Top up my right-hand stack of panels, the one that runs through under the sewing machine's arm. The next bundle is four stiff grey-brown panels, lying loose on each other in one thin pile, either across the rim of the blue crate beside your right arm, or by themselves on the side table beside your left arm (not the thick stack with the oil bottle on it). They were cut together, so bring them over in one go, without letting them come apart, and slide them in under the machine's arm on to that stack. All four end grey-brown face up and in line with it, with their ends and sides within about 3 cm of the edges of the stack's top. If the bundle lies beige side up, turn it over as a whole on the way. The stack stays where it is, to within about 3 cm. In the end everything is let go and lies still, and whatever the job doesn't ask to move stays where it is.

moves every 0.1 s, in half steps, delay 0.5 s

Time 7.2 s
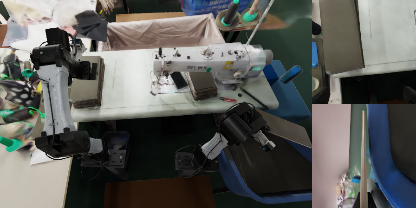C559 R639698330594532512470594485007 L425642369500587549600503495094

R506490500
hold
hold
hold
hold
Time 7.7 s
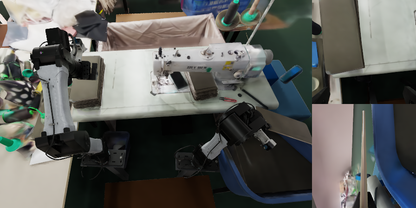C559 R640695332595528514473596487007 L425642369500587549600503495094

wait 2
R494508504495496508495
R487512507493492513495
R481510511490488519495
R477510512488484523495
R471506518486478529495
R464506519483474533495
R456494523481468537495
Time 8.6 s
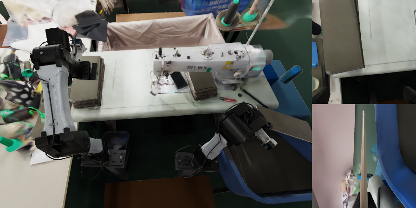C559 R639694332594529516473595487007 L425642369500587549600503495094

R450488522479464538495
R438482517477460540495
R429482510475456542495
R414484501472452546495
R402484494470448546495
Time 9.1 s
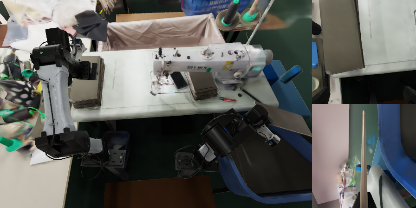C559 R636686336589536526467593483007 L425642369500587549600503495094

R387484489470444546495
R377482488472440546495
R359478487472432544495
R346470488477426540495
R328458491483420535495
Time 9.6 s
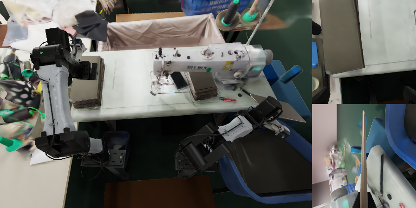C559 R628670339575550543461586468007 L425642369500587549600503495094

R316446494490416531495
R317436500498416526495
R325432504506418523495
R342458516512418523495
R355482527516418527495
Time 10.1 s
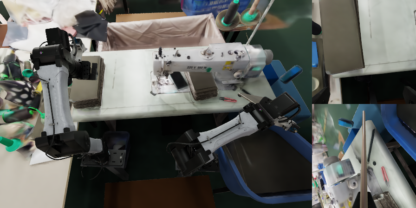C559 R609655336550564558464576446007 L425642369500587549600503495094

R377522536515420533495
R397542540517426539495
R424554542517436539495
R439558541517442541495
R451550536515454541495
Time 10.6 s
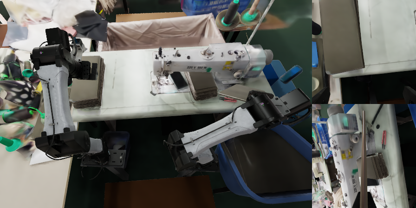C559 R585637336521563575492577437007 L425642369500587549600503495094

R457544533513464541495
R458524521511476535495
R461506513512484529495
R465496509512490527495
R465496507510492527495
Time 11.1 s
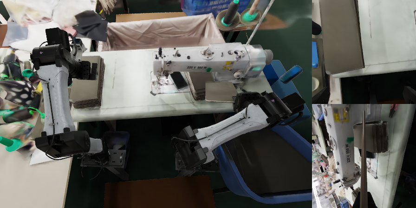C559 R577648343484561577503579438007 L425642369500587549600503495094

R465496505508492529495
R463498505508494531495
R466498503506494529495
R470494502504496524495
R476492500503498518495
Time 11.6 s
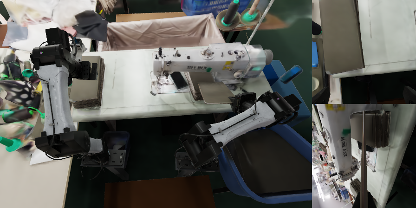C559 R576651345477560577506580440007 L425642369500587549600503495094

R484492501503500512495
R490496499502500506495
R496498500
hold
hold
